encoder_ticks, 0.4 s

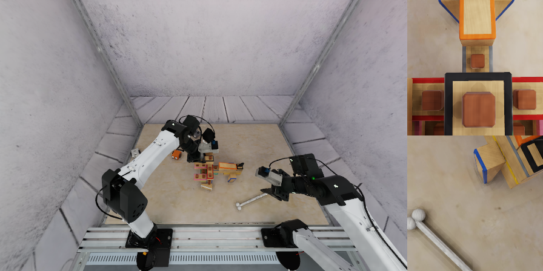R joints 11 49 55 -69 -23 -52, 174 -204 209, 33 45 -83, 90 -41 13, 57. L joints -28 100 97 -71 26 58, 295 62 220, 0 -50 -86, -100 0 0, 31. Camera -43 62 784, 65 0 -76, 0 -100 0
2175,2605,2670,1265,1786,1462,57,1726,3181,3149,1236,2348,2713,31

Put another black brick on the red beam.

2175,2605,2670,1265,1788,1462,57,1726,3170,3128,1252,2345,2712,0
